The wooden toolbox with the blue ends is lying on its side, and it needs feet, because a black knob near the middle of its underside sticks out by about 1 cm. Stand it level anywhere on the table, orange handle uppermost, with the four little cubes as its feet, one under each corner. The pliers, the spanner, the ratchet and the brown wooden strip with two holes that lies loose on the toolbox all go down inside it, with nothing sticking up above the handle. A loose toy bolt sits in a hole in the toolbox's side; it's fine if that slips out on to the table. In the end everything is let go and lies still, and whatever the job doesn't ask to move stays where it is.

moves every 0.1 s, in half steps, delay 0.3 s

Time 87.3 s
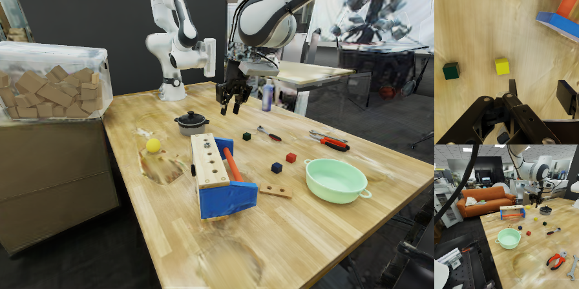C529 R510564421481598497418482445051e610458353

R581550317471538554500
R568566350476534544500e626536572
R541568385480530540500
R502560434487522531500
R469550467492518525500
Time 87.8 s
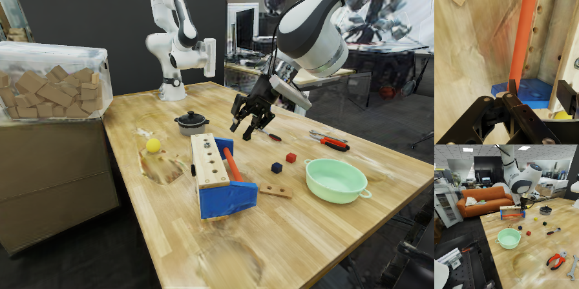C529 R516569387446583485421445473051e629447353

R458532498496512520500
R457516514501510514500
R465500527503508510500
R473492534505508509500
R477488534507508507500
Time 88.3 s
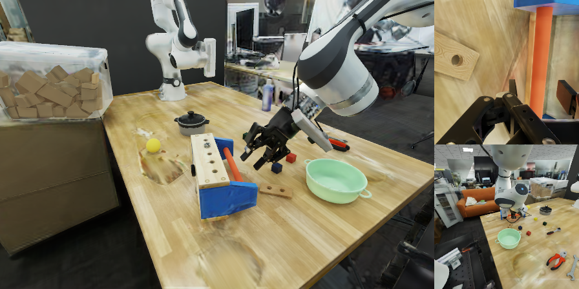C529 R519582371435574483427433486051e640460365

R481488532508506505500
R483490531508506505500
R485490531506506505500
R488492525504506504500
R492496517
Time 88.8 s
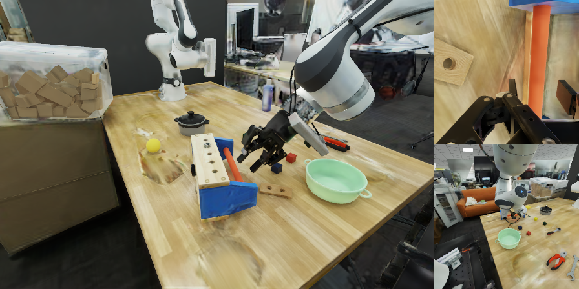C529 R517582371433573483428431487051e640463368

R495500510
hold
hold
hold
hold
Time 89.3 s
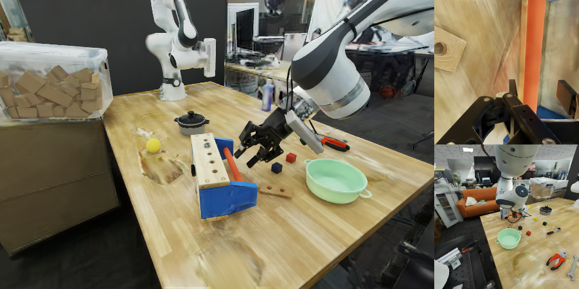C529 R515581375431572487430430487051e640465368

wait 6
R498502498
R494506497
R484518497
R474528496
R466540495
R460548496502498498500
R464546499
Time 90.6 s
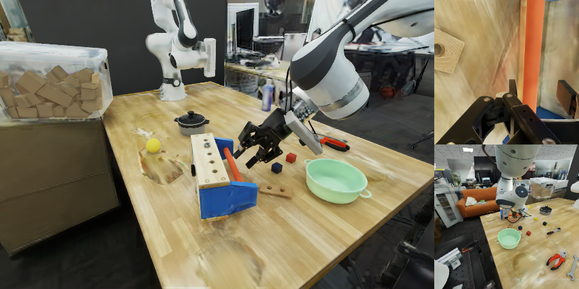C529 R514582374431571486430430487050e639466369

R466542501
R476532504
R482526504
R489520505
R493518505
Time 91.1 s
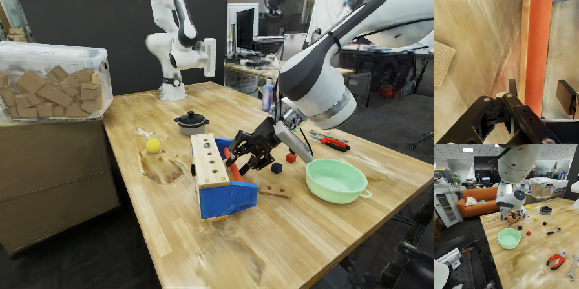C529 R509587372432572486429431487050e633470369

R495516506
R496514504
R498514504
R498514502
R498512502500500500460
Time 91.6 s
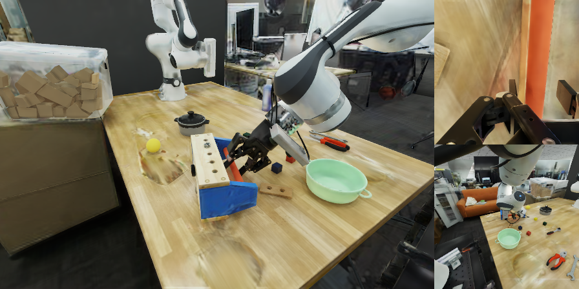C529 R507589373432572486430430487050e631472370

R498508502500500500460
R498504502500500500460
R498500502500500500463
R500498500500500500473
R500498498500500500480
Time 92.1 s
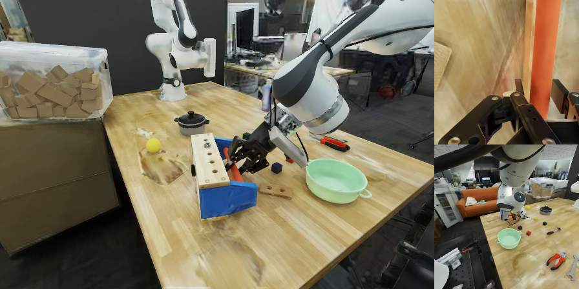C529 R507590373432572486429431487033e630473370

R500498498500500500479
R500498498500500500479
hold
hold
hold
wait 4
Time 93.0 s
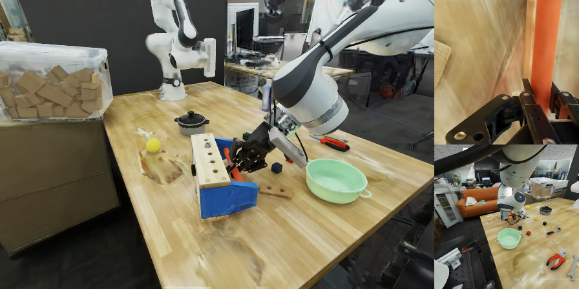C529 R506591373432572486429431486021e630473370

hold
R502490498
R502482498
R502462498
R502444498
R506416505502500496490
R509392511505498492490
R520378522512496479490
R531374531519492468490
R546382544529490452490
R539400538526494460490
R538396546528494458490
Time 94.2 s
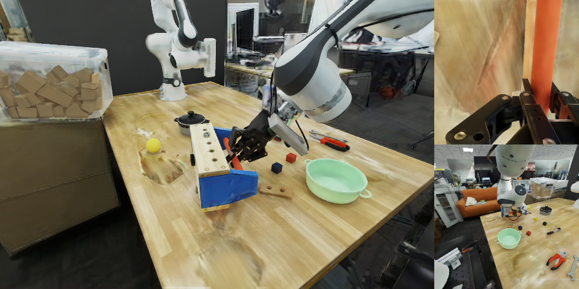C529 R507582376434575488427434483021e628463364

R527412533521496470490
R542420548524494458490
R550422563529490448490
R557416578532488439490
R556406584534488435490
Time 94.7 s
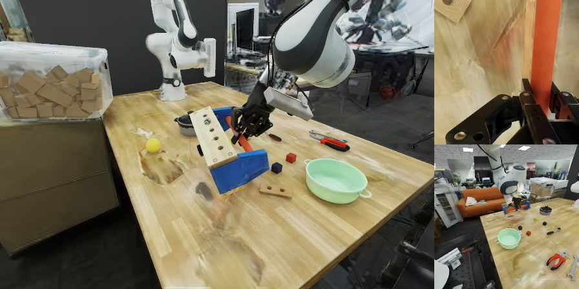C529 R513569383456590500415458469021e616440338

R556406586534488433490
R556410588533488431490
R556420588531486429490
R554430589529486426490
R550450591527486424490
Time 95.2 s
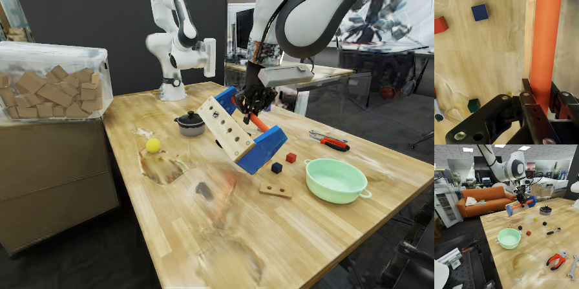C529 R524558396494598519410503456021e612435326

R546468593525488424490
R538492584521490430490
R533508577516492435490
R524522561509494449490
R520528548506494458490
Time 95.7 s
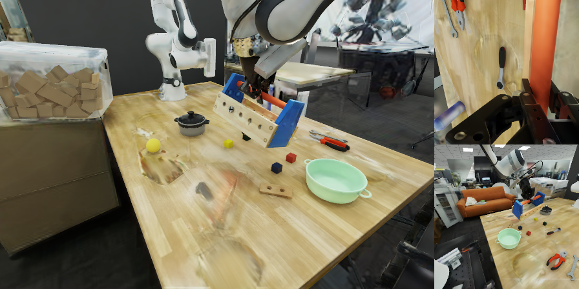C529 R535547411534586539427550453021e604440325

R513530531501496472490
R510526519498498480490
R509518511495498486490
R509510507497500488490
R510502505497500488490
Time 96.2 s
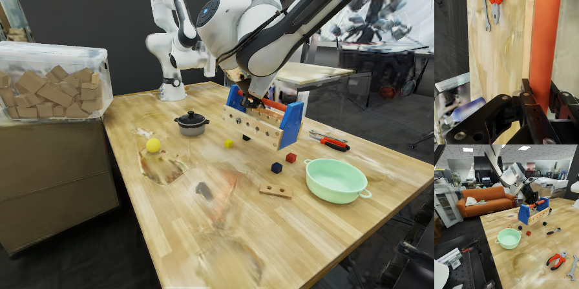C529 R539555420551572547443569456021e594451328

R510498505497500490490
R510492505497500490490
R510488503497500492490
R510486503497500492490
R510484503497500492490
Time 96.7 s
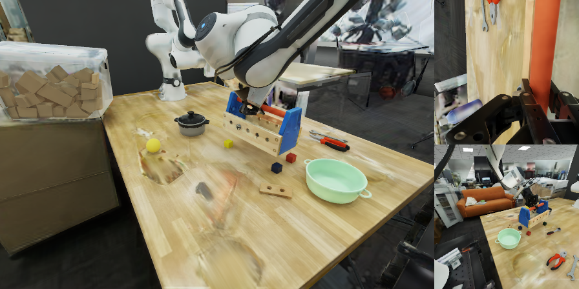C529 R539559420552571547444570456021e592455329

R510486503497500492490
R510486503497500492490
R508490501497500494490
R504496500
hold
R500504498
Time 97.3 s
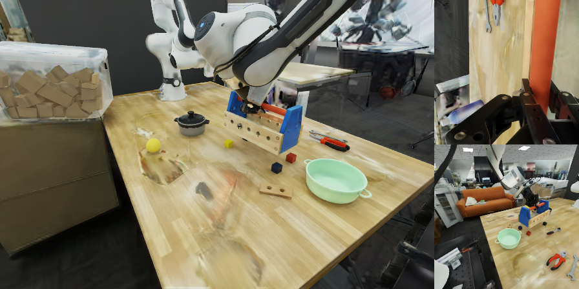C529 R540558421554570547446571456021e591455330

R500504498
hold
hold
hold
hold
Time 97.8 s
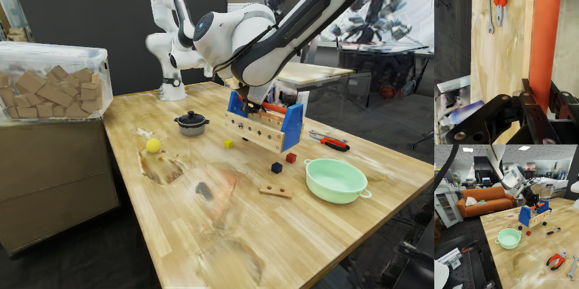C529 R540558421555569546447572455021e591456330

R500506498
R500510498
R500524498
R500534498
R498544500
R496550500
R494546501
R492542503
R489532505503500506490
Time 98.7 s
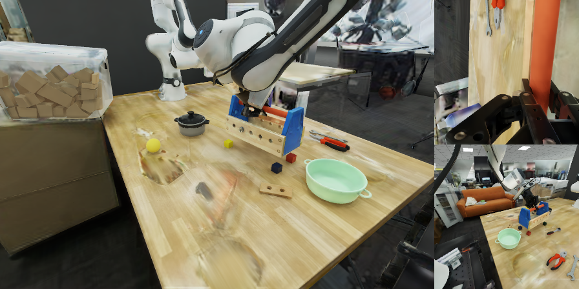C529 R541561420556569545448572454021e590457330

R489522505503500506490
R489514505503500506490
R491510505503500506490
R491508505503500506490
R491508505503500506490
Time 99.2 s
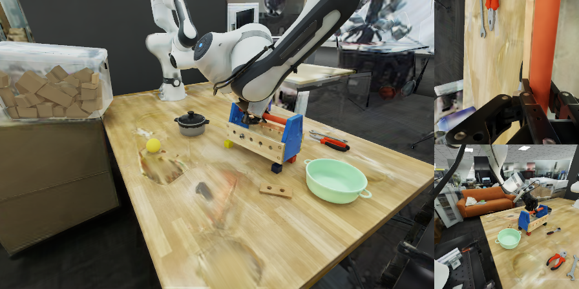C529 R541567420557569545449573454021e589460331

R494508503503500506490
R498506504
R502504502
R504502502
R506500501
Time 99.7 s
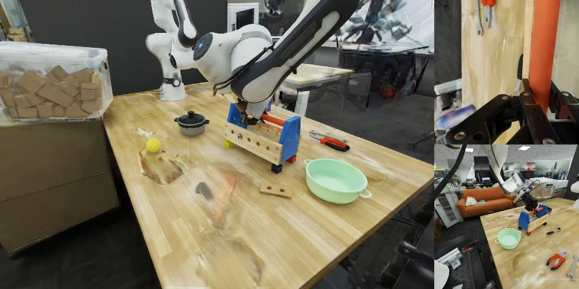C529 R540568420555570546447572455021e588460331

R506498501
R504498498
R504498498
R502498496
R502496496
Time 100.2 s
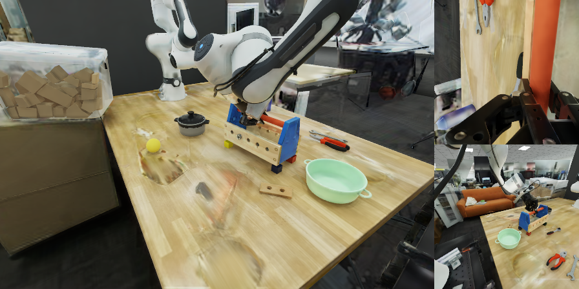C529 R540568421555570546446572455021e588461331

R500496496
R500494498
R500494498
R500498496
R500502496
R500510498
R498516500
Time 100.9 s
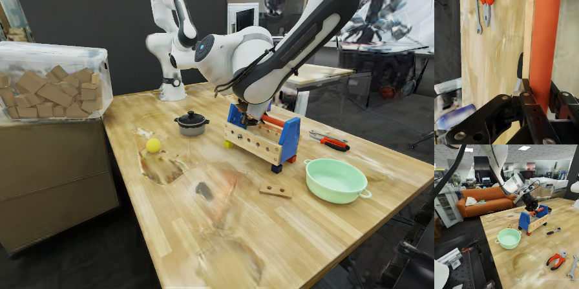C529 R540568421555570546447572455021e588460331

R498518500
R498518502
R498516502500500498530
R496514504500500498530
R496512504500500500530
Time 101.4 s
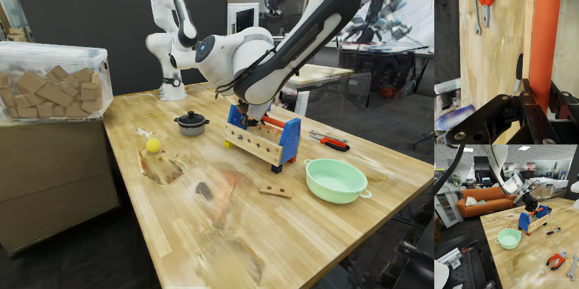C529 R540569421555570546447572455021e589460331

R496512504500502500521
R498516500498502500512
R498520500
R498520500
R498518500
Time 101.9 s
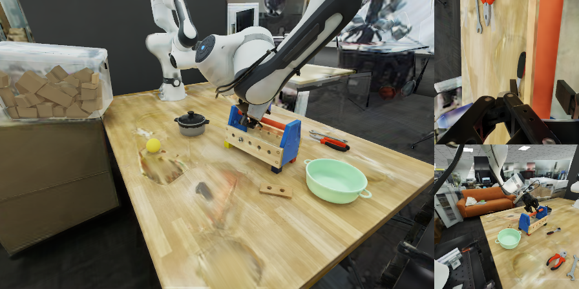C529 R540568421554569547447572455050e589460331

R496514500
R496510500
R496504498
hold
hold
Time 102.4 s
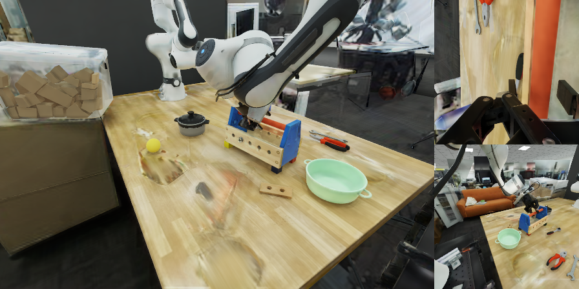C529 R540570421555569547448572455051e588461332

hold
R502498498
R504498498
R504498498
hold
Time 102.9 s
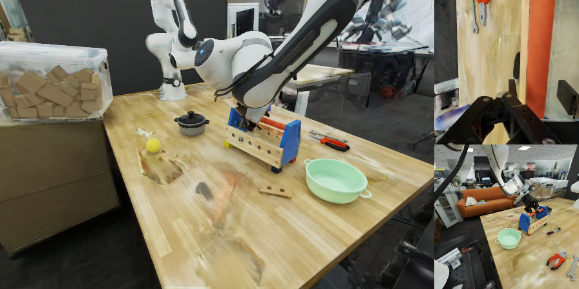C529 R540571421555570546447572455051e588462332

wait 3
R495490493
R489482489
R472464475
R461446464
R458446436484494499500
R462450412470490497500
R477476377444482495510
R494500355424476495510
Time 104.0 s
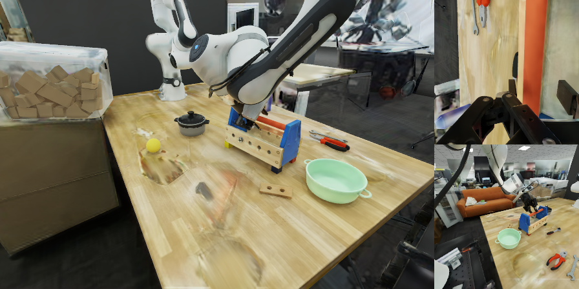C529 R536567418555570545446571455051e588461331

R507524340408470499508
R519540335401468503500
R526554348407468505500
R529562358413468508500
R526568394437476508500
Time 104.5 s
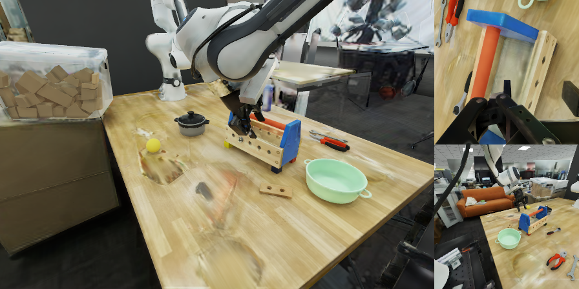C529 R530566392553583518455546423061e590457330

R521572428457482506500
R514564463478490504500
R505556484489494505500
R500540496495498506500
R498524502
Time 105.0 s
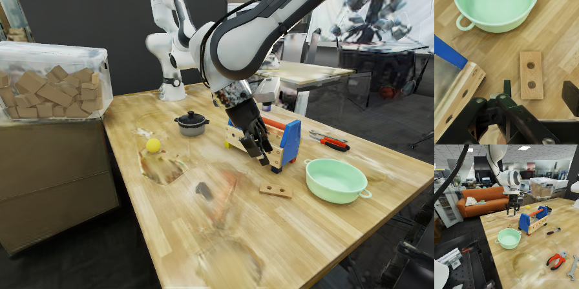C529 R534576369550586486468503405061e594457336

R498516504
R497512506
R497512506
R497512506
R499510506
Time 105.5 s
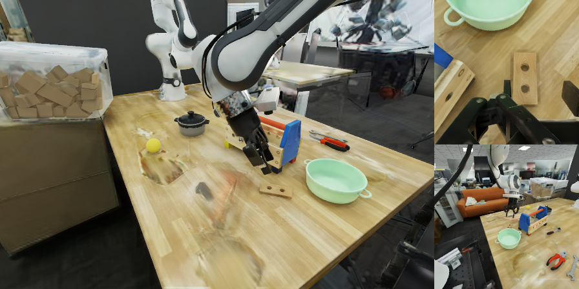C529 R535581367550585483469499405061e593459337

R504508502
R504504502
hold
hold
hold
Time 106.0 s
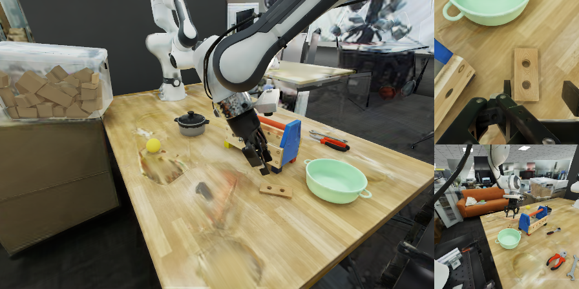C529 R534582368548586483469499405061e594459338

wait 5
R498506500
R498516500
R498536500
R496558502
R494572501
R494580503
R494576503
R491566505
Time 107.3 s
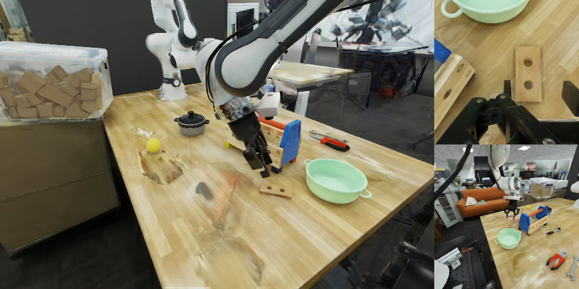C529 R534586368547586483469499405061e593460338

R489552507
R489540509
R489528511
R489522511506498499500
R491518511506498499500
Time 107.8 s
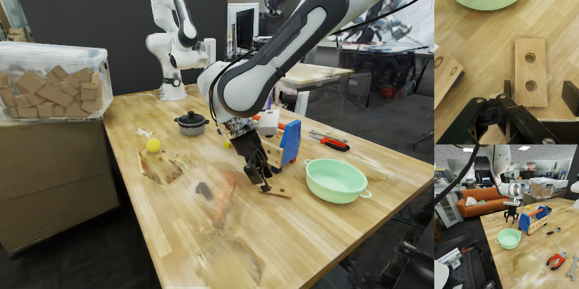C529 R535596367547586482468497405061e591465340

R491516511506498497500
R493516511504498496500
R493516511
R493516511
R495514508
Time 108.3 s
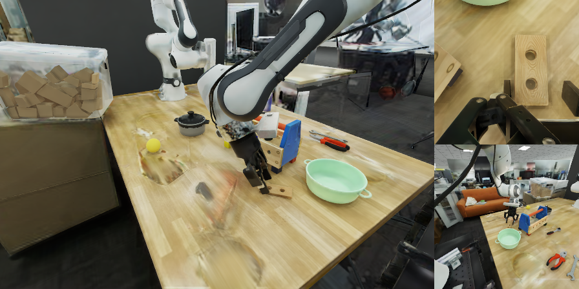C529 R535598367547587482469497405061e590466340

R496510504502500498460
R498504502502502498460
R500498500500502498460
R500494498500502498460
R502494496500500498460
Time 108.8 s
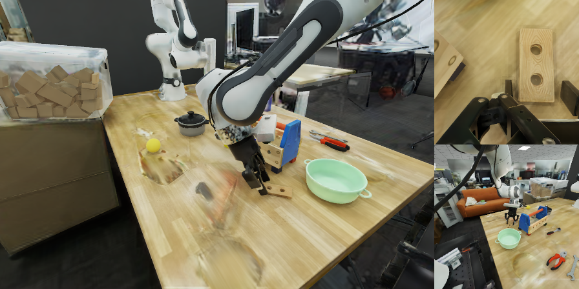C529 R534600368548587484470499405053e589468340

R505496494500500498461
R504496496498500500461
R504496496
R504496498
R502496498
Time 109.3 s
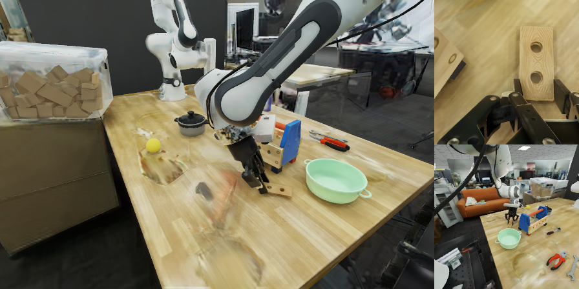C529 R534600368548586485469500405040e589469340

R502496498
hold
hold
hold
hold
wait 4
